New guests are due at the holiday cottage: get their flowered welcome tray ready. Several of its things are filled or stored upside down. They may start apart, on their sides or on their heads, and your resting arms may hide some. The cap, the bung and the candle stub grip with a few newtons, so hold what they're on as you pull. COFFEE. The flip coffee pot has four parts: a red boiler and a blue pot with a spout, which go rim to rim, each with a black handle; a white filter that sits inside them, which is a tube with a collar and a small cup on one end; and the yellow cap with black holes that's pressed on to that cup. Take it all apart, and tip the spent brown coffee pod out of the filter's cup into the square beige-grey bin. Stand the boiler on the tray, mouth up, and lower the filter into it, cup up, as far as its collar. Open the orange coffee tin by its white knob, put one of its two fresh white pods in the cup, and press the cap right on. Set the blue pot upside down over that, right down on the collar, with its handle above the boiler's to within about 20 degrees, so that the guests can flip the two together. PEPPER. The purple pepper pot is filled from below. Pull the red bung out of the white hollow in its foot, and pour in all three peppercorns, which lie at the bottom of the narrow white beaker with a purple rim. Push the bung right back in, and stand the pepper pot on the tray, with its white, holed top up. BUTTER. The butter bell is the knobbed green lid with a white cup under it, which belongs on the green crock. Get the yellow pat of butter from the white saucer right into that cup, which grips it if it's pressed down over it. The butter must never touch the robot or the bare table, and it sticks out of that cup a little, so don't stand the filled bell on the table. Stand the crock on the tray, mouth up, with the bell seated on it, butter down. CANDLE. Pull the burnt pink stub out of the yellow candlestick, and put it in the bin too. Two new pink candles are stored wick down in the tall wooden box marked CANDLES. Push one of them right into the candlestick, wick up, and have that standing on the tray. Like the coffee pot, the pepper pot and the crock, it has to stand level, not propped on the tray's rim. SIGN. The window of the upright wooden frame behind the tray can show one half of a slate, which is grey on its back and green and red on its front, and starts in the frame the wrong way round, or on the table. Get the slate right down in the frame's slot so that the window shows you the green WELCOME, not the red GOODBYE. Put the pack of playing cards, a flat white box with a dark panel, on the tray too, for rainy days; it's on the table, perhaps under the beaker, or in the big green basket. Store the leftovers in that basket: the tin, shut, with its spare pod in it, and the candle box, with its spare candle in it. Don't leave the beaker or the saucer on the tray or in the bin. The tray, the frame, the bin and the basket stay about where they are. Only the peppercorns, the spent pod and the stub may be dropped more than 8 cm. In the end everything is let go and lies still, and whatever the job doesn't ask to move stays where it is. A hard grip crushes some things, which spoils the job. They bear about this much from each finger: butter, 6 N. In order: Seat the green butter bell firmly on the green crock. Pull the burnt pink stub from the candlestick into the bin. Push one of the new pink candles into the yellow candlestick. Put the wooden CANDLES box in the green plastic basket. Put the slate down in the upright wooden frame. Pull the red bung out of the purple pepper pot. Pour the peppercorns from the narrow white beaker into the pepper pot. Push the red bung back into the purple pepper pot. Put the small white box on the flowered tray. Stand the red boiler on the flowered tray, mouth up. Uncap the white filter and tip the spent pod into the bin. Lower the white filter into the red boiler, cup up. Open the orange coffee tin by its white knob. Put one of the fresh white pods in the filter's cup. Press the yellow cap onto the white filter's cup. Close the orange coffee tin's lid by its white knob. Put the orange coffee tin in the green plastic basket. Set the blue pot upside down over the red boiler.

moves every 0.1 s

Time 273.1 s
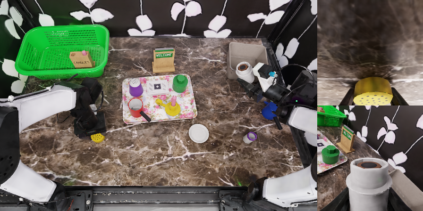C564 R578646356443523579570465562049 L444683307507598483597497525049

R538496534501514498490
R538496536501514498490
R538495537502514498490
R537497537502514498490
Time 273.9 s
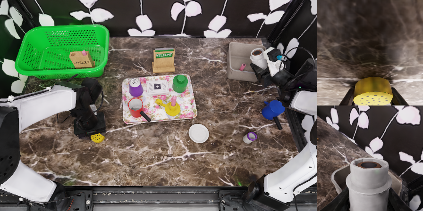C564 R597650374462525589581462545049 L444683307507598483597498525049

R522495523502509499490
R523496525502509499490
R519496520502508499490
R516495518502507499490
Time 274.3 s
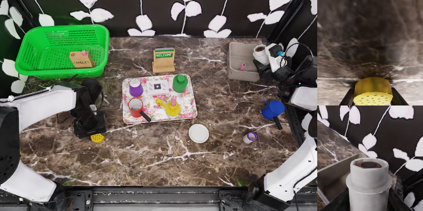C564 R602652380468525591583461540049 L444683307507598483597498525049

R514494516502506500490
R513494516502506500490
R511494515502505500490
R510494514502505500490
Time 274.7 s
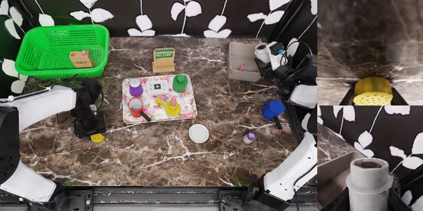C564 R605653383471526592584461537049 L444683307507598483597498525049

R509493514502505500490
R509493514502505500490
R507493512502504500490
R506492510502503500490
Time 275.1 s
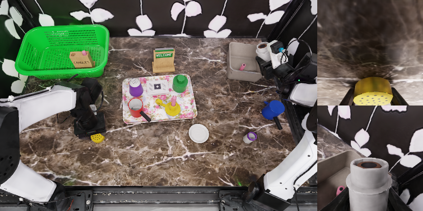C564 R607654385473526593585461535049 L444683307507598483597498525049

R505492508502503500490
R505491507502502500490
R504491507502502500490
R504491507502502500490
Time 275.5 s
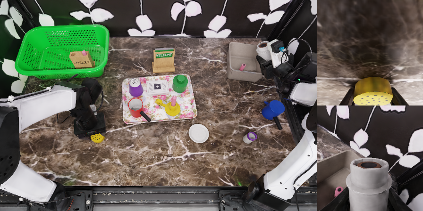C564 R607653385474525593585460534049 L444683307507598482597498525049

R503493505
R502497503
hold
hold
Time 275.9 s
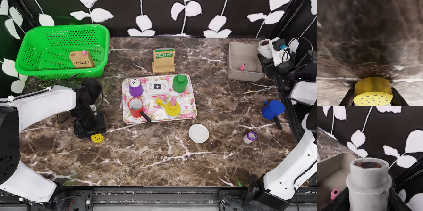C564 R608652386476524594586460533049 L444683307507598482597498525049

hold
hold
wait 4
R501500499499500497490 L500500500500500499518
R503500498498500495490 L500500500500500499518
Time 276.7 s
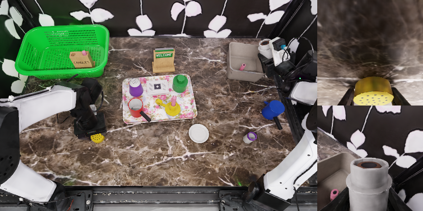C564 R609652387476524594586459532049 L444683307507598482597498525058

R503501498495500490490 L501499500500500499513
R502501497492500486490
R502500496489500481490 L501496501
R502497494487500477490 L500492502
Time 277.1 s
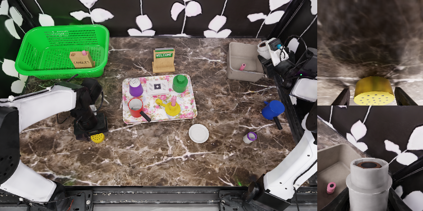C564 R610654387480534592580452536049 L444683307507598482597498525065

R502494493487500475490 L499484504
R503495492486500474490 L499477506
R503499491485500474490 L499469511
R503502490484500474490 L499465511
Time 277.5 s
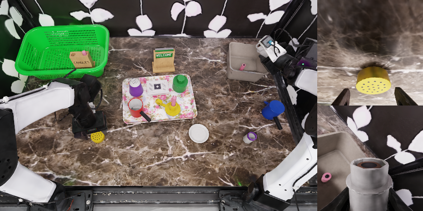C564 R610654388489548587567439542049 L444678307507598481597498526065

R503502489484500474490 L498474508
R503500489484500474490 L498484504
R503498489485500474490 L498491501
R504497490485500474490 L499493503
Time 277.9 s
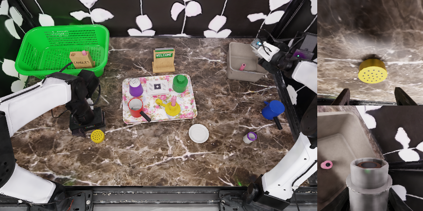C564 R610657387502562579552432552049 L443674308507598480597499526065

R504497490485501474490 L499493505
R504496491485501474490 L500494506
R504495490484501474490 L500496505
R504493490483501474490 L501498503
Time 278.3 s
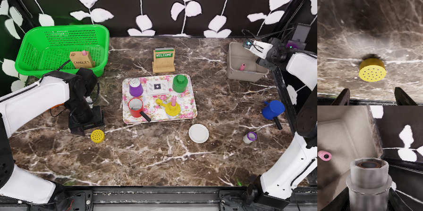C564 R609654388518568571535428560049 L443673309507598482597498525065

R504494490483502474490
R504497490482502474490
R503504489480502474490
R504507488479502474490
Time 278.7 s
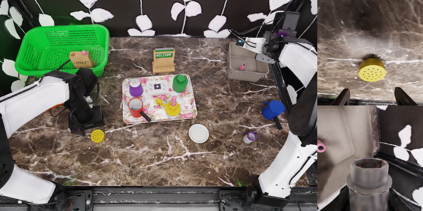C564 R608650389534569564518429568049 L443673309507598482597498525065

R504506487479502474490
R504503488479502474490
R505502488484502480490
R505502488484502480490
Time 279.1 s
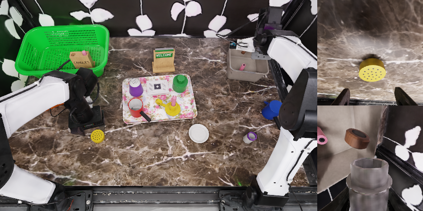C564 R607650389549568555504436576049 L443672309507598482597498525065

R504503487483503479490
R504503490486502483490
R502503490486502485490
R504502488487502485490
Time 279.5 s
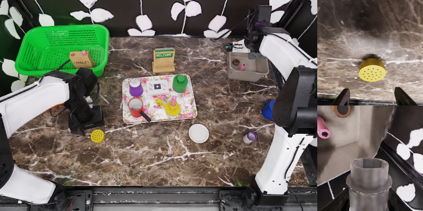C564 R606650390559565549496442582049 L443672309507598482597498525065

R506501490489502488490
R505503489490501491490
R505504489492501494490
R505503490493501496490
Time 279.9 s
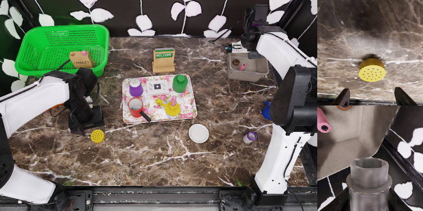C564 R606649389563563546493445584049 L443673309507598482597497525065

R504504491493501496490
R504504491494500497490
R503504493495500497490
R502503494496500498490
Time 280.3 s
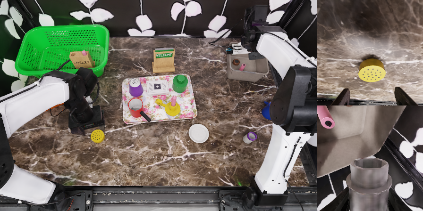C564 R607649388565563544492449585049 L443673309507598482597497525065

R502503495497500499490
R501503497
R501502498
R500502499
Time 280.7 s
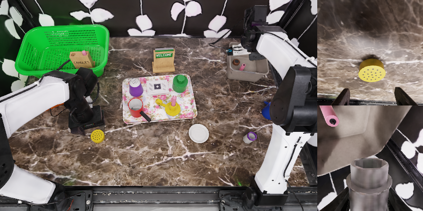C564 R607650387565563542492450586049 L443673309507598482597497525065

R500502499
R501502499
hold
hold
hold
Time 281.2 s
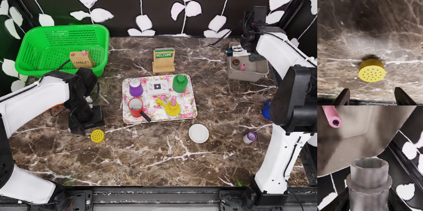C564 R607651387565563542492451587049 L443673309507598482597497525065

hold
R492496497501500503490 L498492503500500498500
R483494493502499506490 L496485507500500495500
R472490486503498511490 L496474512500499492500
R462485482504497515490 L496467511498500489500
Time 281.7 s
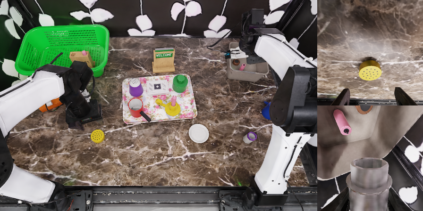C564 R604653384562567541493453588049 L442667314512598486596492527065

R456476481506497517490 L501463510497501486500
R455474481508497519490 L505463507495501485500
R456479478507497519490 L512467505493502483500
R456485477505498520490 L518471504492502483500
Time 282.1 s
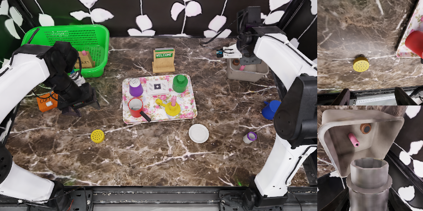C564 R591647378550573547498447585049 L443654321526596490594478527065

R455487478505498520490 L524475503491502482500
R455487478505498521490 L528475503492502482500
R454487477505498521490 L531475504492501481500
R455486477505498521490 L533476505493500481500
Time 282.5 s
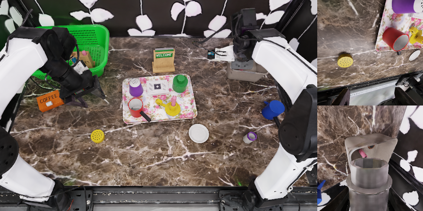C564 R579646372537579550504445583049 L450645326540591488589464527065

R454486478506498521490 L535477505493500481500
R454487478505498521490 L536477505493500481500
R453488478505498521490 L539478505493500481500
R453488479506498522490 L539479505492499481500
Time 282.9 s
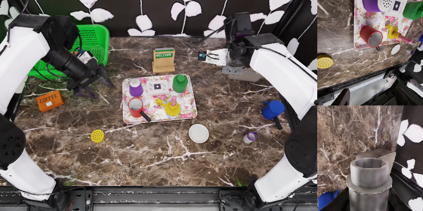C564 R566644365522582553511444582049 L460637330555583487582449526065

R453488478505498522490 L541481504492499482500
R453486480506498523490 L543483504492498482500
R453484482507498523490 L545486504493498483500
R452485482507498523490 L546488505494498483500
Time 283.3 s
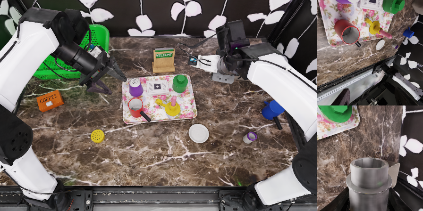C564 R554644358508583556519444581049 L472631331566573485574439528065

R452485482507498523490 L547491508495498483500
R451484483507498523490 L547494510496498484500
R452484483507498523490 L546496510496498485500
R452483484507498524490 L545498510496498486500
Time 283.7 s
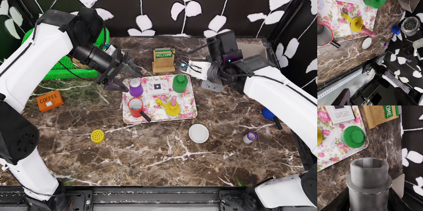C564 R541644351493581558525445580049 L485628332575564484566431529065

R452484484507498524490 L532501509497498489500
R452483484507498524490 L520504507496498492500
R451483484507498524490 L510506505496499495500
R451482484507498524490 L506508502496500497500
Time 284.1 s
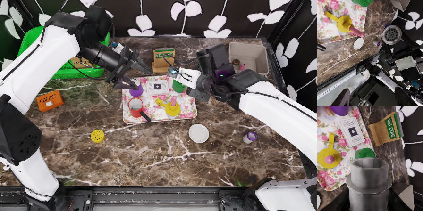C564 R529644345478577560532447579049 L490627333579560485561427530065

R451482484507498525490 L505508501496500497500
R452482484507498525490 L504509501496500497500
R464481491506499520490 L503508501496500498500
R467480493506500519490 L502506501
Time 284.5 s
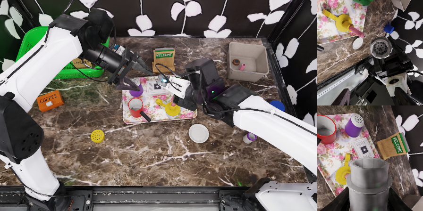C564 R517645339466571562538450578049 L491629333580558483560427532065

R470479495507500519490 L502502500
R470482492506499518490
R476482495506499515490
R478479498506500514490
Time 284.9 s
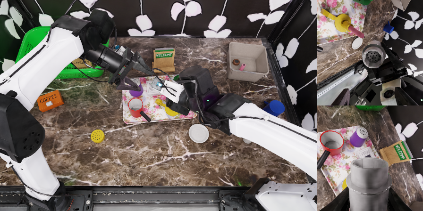C564 R511645336460566563542452577049 L492629334580557483559426532065

R480479498505500513490
R481481496505499512490
R483483496504499512490
R484484497504499511490
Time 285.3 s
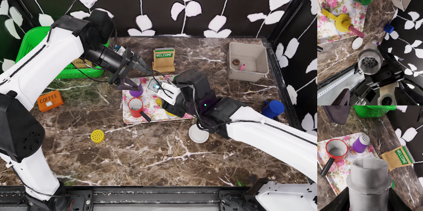C564 R508645335456563564545454577049 L492629334580557483560427533065

R484482497504499511490
R483482497504499511490
R486483498504499510490
R490483499504500509490
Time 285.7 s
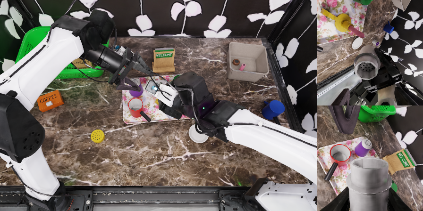C564 R505645334453561564546455576049 L492629334580557483560427533065

R492483501504500507490
R493483501503500507490
R493483501503500507490
R493483501503500506490
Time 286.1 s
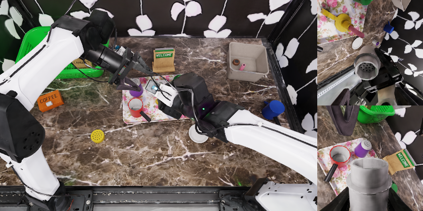C564 R505644334452559565547455576049 L492629334580557483560427533065

R493484500503499506490
R495487500503499504490
R496492501502499503490
R498496500
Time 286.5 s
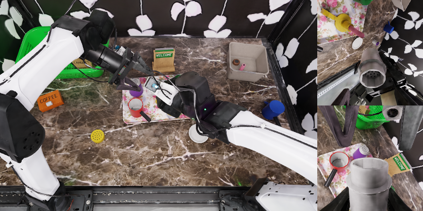C564 R504641334450555567549455574049 L492629334580557483560427533065

hold
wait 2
L505502500
L509505499501501500500
L511507500
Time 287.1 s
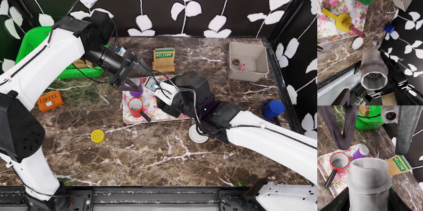C564 R503641334450555567549455575049 L493630333580557482560427533065

L513506500
L510504502
L508505503
L508505503
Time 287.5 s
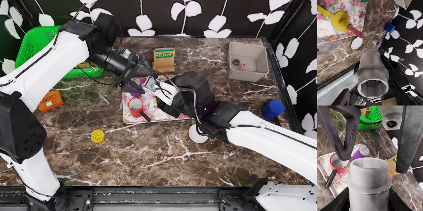C564 R503641334449555566549455575049 L495632332580557482560427533065

L508506502
L510506502
L508503502
L505502503
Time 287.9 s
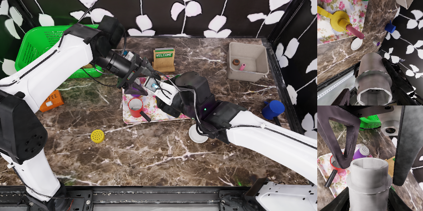C564 R503641334449555566549455575049 L497633332580557482560427533065

L503501504
L502500503
L501500503
L501500503
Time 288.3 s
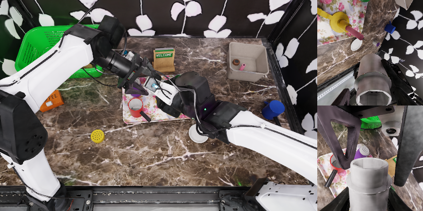C564 R503641334449555566549455575049 L498633332580557482560427533065

L501500502
hold
hold
hold
